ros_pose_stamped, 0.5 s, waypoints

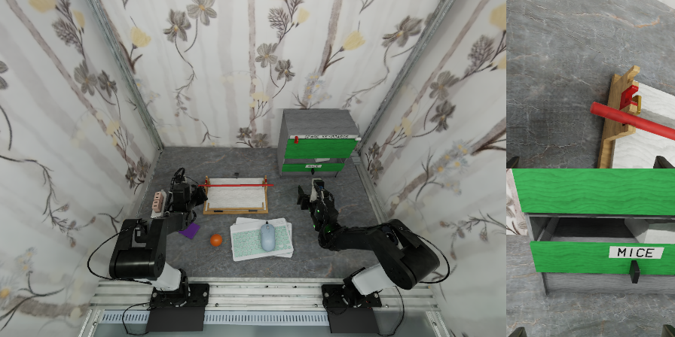R 375 -189 150, 98 5 -17, 5 -100 2, 79. L 392 310 77, 82 0 -57, 22 -92 32, 79. Camera -107 61 878, 63 -1 -78, 0 -100 2
right_pose: {position: {x: 0.3754, y: -0.1894, z: 0.1499}, orientation: {x: -0.764, y: -0.027, z: -0.645, w: 0.008}}
right_gripper: {position: 0.0792}
left_pose: {position: {x: 0.3917, y: 0.3102, z: 0.0770}, orientation: {x: 0.867, y: 0.177, z: 0.456, w: 0.091}}
left_gripper: {position: 0.0789}

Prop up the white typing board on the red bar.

right_pose: {position: {x: 0.3876, y: -0.1194, z: 0.1407}, orientation: {x: -0.773, y: -0.006, z: -0.635, w: 0.003}}
right_gripper: {position: 0.0690}
left_pose: {position: {x: 0.4000, y: 0.3108, z: 0.0863}, orientation: {x: 0.862, y: 0.278, z: 0.406, w: 0.121}}
left_gripper: {position: 0.0678}
